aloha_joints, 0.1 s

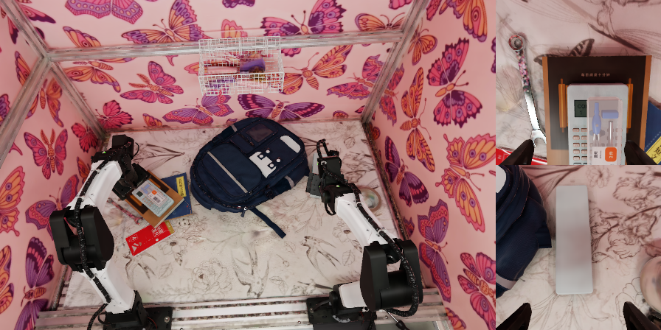R joints 5 83 53 -24 13 17, 372 -309 116, 58 -17 -80, -28 -96 0, 79. L joints 3 110 90 -58 -10 -43, 412 351 103, 19 18 -96, 73 -69 2, 76. Camera -96 -45 983, 54 -1 -84, -5 -100 -3
[0.046, 1.927, 1.575, -1.005, -0.183, -0.755, 0.81, 0.080, 1.453, 0.930, -0.427, 0.219, 0.299, 0.85]

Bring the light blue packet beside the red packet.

[0.119, 1.829, 1.543, -1.134, -0.092, -0.602, 0.82, 0.085, 1.493, 0.927, -0.417, 0.200, 0.294, 0.85]
